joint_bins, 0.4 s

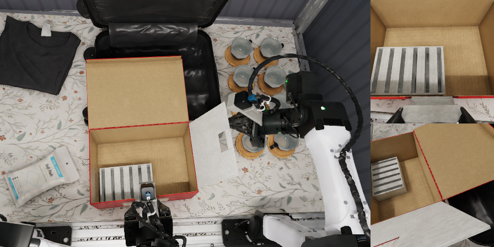R joints -2 74 67 -69 -53 -70, 246 -182 240, 18 80 -58, 97 -25 -4, 0. L joints -99 104 79 -80 -43 -109, 69 8 148, 70 7 -71, 8 -100 -2, 54. Camera 1 7 886, 35 -13 -93, -4 -99 12

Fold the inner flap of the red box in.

184 112 115 178 156 200 0 128 128 128 128 128 128 35
